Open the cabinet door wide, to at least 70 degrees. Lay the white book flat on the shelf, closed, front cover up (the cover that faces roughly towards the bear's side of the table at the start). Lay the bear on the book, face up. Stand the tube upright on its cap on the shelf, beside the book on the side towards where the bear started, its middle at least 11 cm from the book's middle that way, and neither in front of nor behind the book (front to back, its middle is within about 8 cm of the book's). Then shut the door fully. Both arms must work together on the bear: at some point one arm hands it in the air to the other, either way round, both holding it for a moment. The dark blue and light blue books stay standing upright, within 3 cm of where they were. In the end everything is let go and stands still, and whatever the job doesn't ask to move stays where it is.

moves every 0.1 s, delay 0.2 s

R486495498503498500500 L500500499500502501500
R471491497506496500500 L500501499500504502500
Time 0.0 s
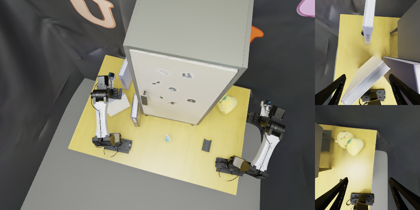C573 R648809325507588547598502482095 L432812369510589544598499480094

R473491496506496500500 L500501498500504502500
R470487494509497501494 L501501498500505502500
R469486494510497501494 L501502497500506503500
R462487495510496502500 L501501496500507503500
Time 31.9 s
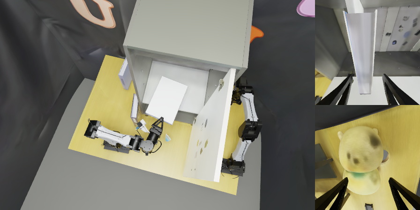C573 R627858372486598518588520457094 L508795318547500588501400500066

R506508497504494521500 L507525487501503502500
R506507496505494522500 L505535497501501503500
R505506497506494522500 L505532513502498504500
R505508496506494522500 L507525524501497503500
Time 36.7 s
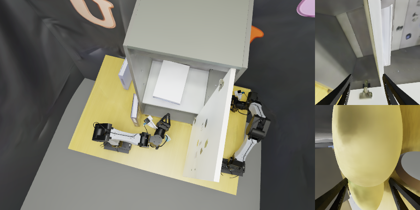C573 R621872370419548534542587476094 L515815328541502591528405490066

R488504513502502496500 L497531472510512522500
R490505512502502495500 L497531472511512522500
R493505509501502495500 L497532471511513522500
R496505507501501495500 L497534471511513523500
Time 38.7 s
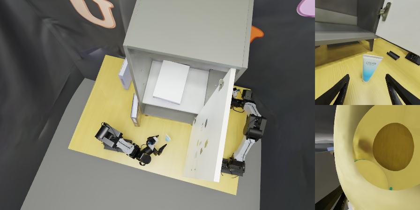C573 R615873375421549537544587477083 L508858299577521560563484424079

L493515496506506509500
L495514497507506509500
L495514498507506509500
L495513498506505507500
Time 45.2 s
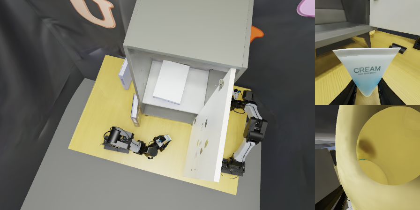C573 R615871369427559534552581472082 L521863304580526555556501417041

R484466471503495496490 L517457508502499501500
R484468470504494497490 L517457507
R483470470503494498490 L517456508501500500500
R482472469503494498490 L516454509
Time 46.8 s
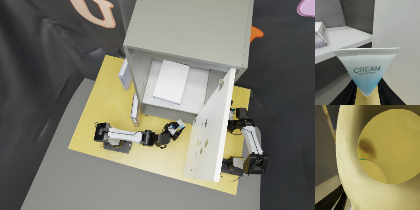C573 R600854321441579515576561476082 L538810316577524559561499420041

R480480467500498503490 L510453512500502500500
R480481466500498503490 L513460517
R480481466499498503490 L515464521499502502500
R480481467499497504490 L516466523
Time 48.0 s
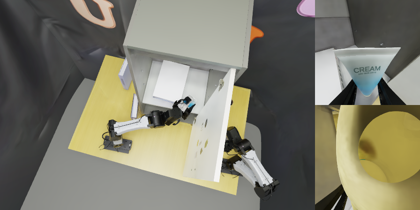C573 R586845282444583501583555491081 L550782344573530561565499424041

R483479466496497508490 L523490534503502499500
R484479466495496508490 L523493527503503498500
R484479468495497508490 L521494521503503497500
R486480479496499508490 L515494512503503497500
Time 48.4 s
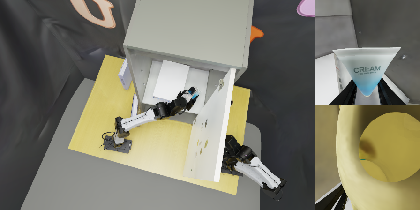C573 R583842269443582494582557498081 L556784356571532563566501425041

R486478483496500509490 L511492505503503495500
R486477486496500510490 L507491502503503494500
R485476484497498511490 L506491502503502494500
R484475485498498512490 L505492502503501494500
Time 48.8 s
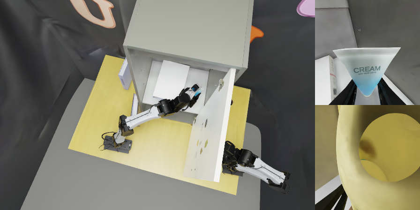C573 R583842262444582489583556499081 L559787359571534562565503424042

R484475490498499512490 L502491502503501495500
R484475492498500512490 L501493501502501495500
R484475493498500512490 L500495501502501497500
R483474491498498513490 L499496501501501497500
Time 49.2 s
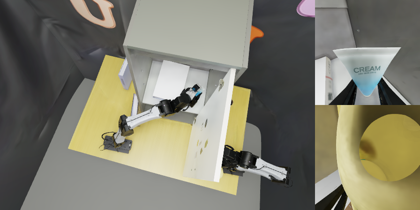C573 R583841258445582485583556500081 L561788359572531562564502424042

R483474491498498513490 L499498501
R483474490498498513490 L499500500
R484474492498499512490
R484475495498500512490
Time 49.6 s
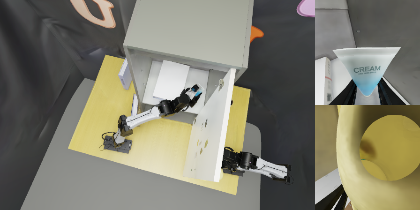C573 R583841255445582483583556502081 L561788359573529562564501424042

R484475498498501512490
R484475498498500512490
R484475497498499512490
R484475497498499512490
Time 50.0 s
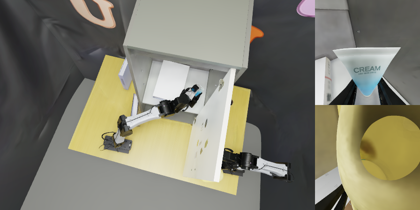C573 R583840254445581482583556502081 L561788359573528562564501423042

R485477498499499512490
R488482498499499509490
R493489498499499506490
R497495498
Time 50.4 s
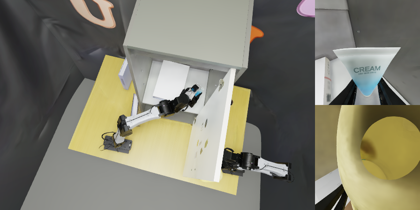C573 R580836254439577483578562501081 L561788359574528561564500423042

R499498499
hold
hold
hold
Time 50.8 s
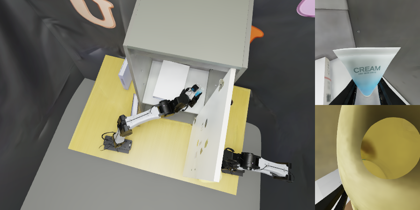C573 R578834254436575481576565501081 L561788359574528561564500423042

hold
R501499493500498500490 L499500501500500501535
R500497487499496500490 L499500501500500501535
R500494477498494501490 L500499500500500500520
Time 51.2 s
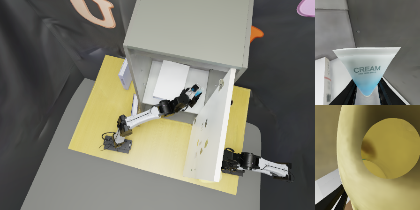C573 R578834254436575481576565501081 L561788359574528561564501423049

R498492474497494503490 L501496500
R497490471496494503490 L496493496
R495489473496496504490 L492490492
R493488470495497504490 L481485483501501499500
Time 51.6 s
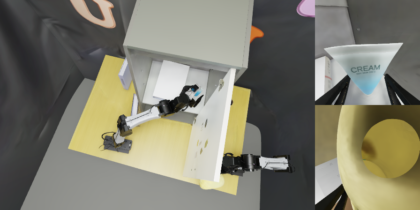C573 R579832243439572469574567510081 L560789360573530561564502423075

R491487467495497505490 L473479474
R489485465494497506490 L466474470502502499500
R488488477496501505490 L475477474502502498500
R485487479496503506490 L477483475504504501500
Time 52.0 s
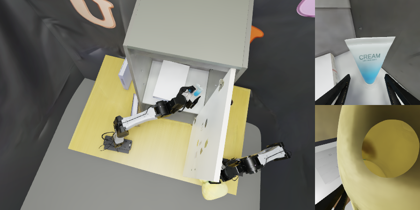C573 R580829230442569456570570516081 L553786355574530560562502422075

R483486477496504507490 L478492473505507505500
R483485473496502508490 L478498470506509509500
R480483472496504509490 L478494463507512509500
R476481474496506510490 L478490460508514508500
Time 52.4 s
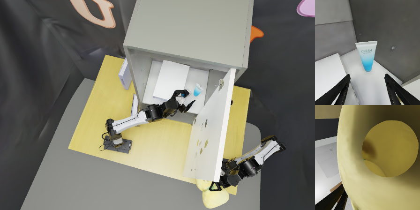C573 R579827222441565452567572516081 L546780348576529558559505419075

R475480474495506511490 L480493458508515508500
R470479476495508513490 L481496457508515508510
R467479478496510514490 L483498457508515508510
R466478480496511514490 L484500458508515508505
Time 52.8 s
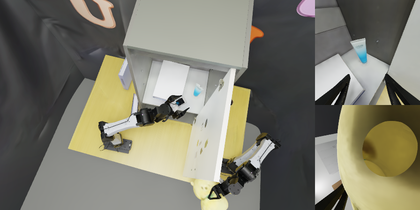C573 R574824212439560449563576515081 L538776337582529550548515413078

R463477482496513515490 L483500458508516508510
R460477485496514515490 L482500458509516507510
R461475487496515515490 L482501458509516507506
R459475490496516515490 L481501458509516507500
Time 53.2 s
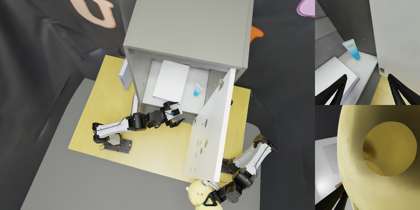C573 R565822204429554454556582510081 L531774322587531538530526408093

R458476492496517515490 L481501458509516507500
R459477495496518515490 L481503459509516507500
R458477497496518514490 L480504460509516507500
R458477500496519514490 L480504461509516506500
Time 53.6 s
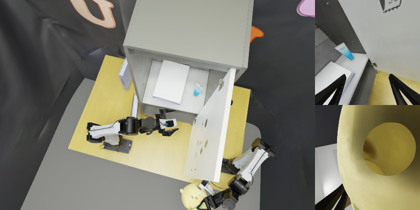C573 R555818200420546461549587504081 L524772310591532527515534407094

R457477502495520514490 L479505461509517506500
R457478505495521514490 L479505461509517506500
R457479509495522514490 L478506461509517506500
R458479510495522514490 L478506461510518506500
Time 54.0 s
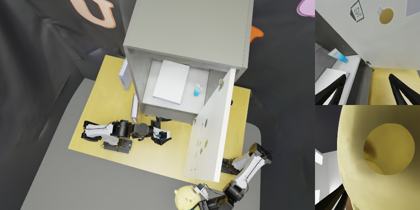C573 R542815196411536472539592495080 L516771296593534512495544410094

R458479512494522513490 L477505461510518505500
R459480513494522513490 L476503463510518505500
R460481516494522513490 L475500463510518504500
R461482517494522513490 L475498465509517503500
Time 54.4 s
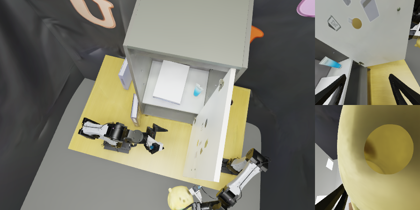C573 R530812197404526487527595486080 L508774283592540496474551418094

R462483519494521512490 L474498465509518502500
R463484520495521512490 L474499467510517502500
R465485522495520512490 L474499468510517501500
R466487523496520512490 L475499468510517501500
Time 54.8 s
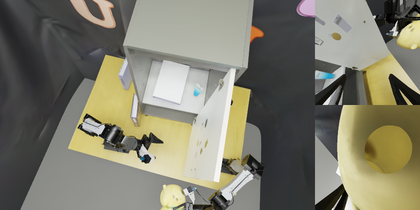C573 R519809199401517501516596478080 L501774271588543481457556429094

R467488525497519511490 L476501469510518501500
R468488526497518510490 L476502469511518501500
R470489528497518510490 L476504468511518501500
R472490529497517510490 L476506466512519502500
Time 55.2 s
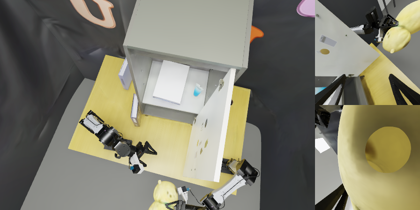C573 R508806204402507516502596471080 L491774260582547466442562446094

R474493530498516509490 L476508468512518501500
R475494531499515508490 L476508468513519501500
R478495530500514507490 L477508471512518500500
R482495528500512506490 L481506474511515500500
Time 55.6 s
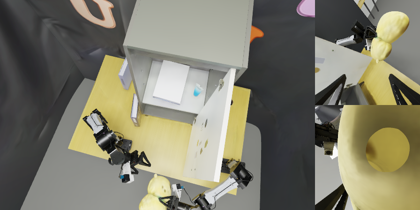C573 R498803212405498530488594468080 L482776248571553453431565469094

R486497523501510504490 L485506478509512500500
R489499519501508503490 L488505481507510500500
R491501516501507502490 L491504484506508499500
R492504514502506501490 L492502486504507499500
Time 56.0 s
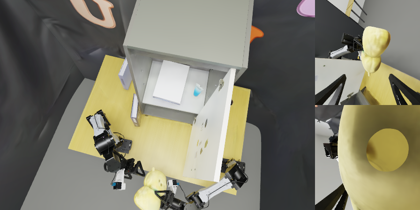C573 R493800220409492540478592468080 L475779240562558447427567488094

R492505512502505500490 L493500487503506499500
R493506510502504499490 L495500488503505500500
R493505509502504499490 L495500488503505500500
R494506509502504499490 L495501488502505500500
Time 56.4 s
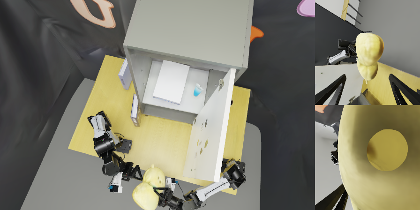C573 R491799224411489544473591468080 L472780237557561445426568498094

R493506509502504499490 L494502488502505500500
R494508508503504498490 L496501490502504500500
R495508505503503498490 L497501491
R497508503503503498490 L499500493
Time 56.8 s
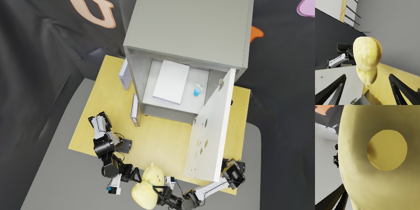C573 R490798225412488545471590468080 L471780235556561444427568502094

R497508502503502498490 L498499494
R497509503502502497490 L498498494
R497509502502502497490 L499498494
R497509502502502497490 L500499495
